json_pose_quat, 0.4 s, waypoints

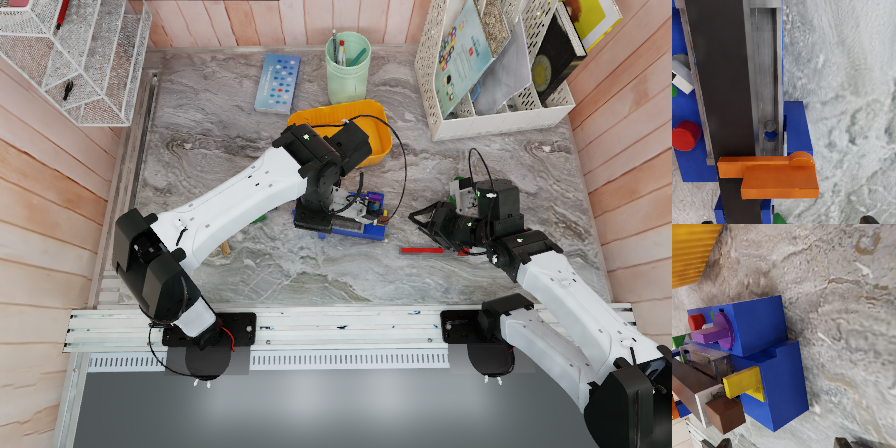R 216 -155 78, 37 66 -65, -27 -59 -76, 45. L 217 56 136, 0 0 -100, -98 19 0, 62. Camera -18 20 808, 30 1 -95, -1 -100 -1
{"right": {"position": [0.216, -0.155, 0.078], "rotation": [0.401, -0.885, 0.206, -0.115], "gripper": 0.045}, "left": {"position": [0.217, 0.056, 0.136], "rotation": [0.001, 0.634, -0.773, 0.002], "gripper": 0.062}}

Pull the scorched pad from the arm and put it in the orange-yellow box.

{"right": {"position": [0.210, -0.137, 0.075], "rotation": [0.447, -0.865, 0.178, -0.142], "gripper": 0.046}, "left": {"position": [0.220, 0.055, 0.134], "rotation": [-0.005, 0.637, -0.771, -0.002]}}
